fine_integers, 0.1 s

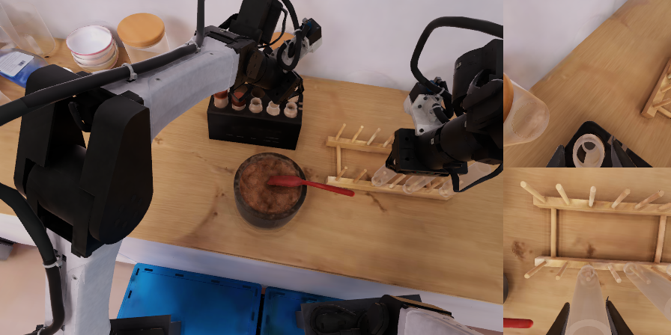R 265 -298 136, 29 -4 -96, -13 -99 0, 29. L 475 -137 124, 35 -66 -67, -89 -46 0, 37. Camera 52 0 556, 46 -7 -89, -7 -100 4
26518,-29822,13629,30794,-2004,4532,2903,47510,-13686,12377,21690,-13133,9720,3714

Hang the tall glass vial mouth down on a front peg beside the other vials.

26948,-29967,12704,30893,-2021,4235,2259,47497,-13782,11948,21717,-13152,9620,3608
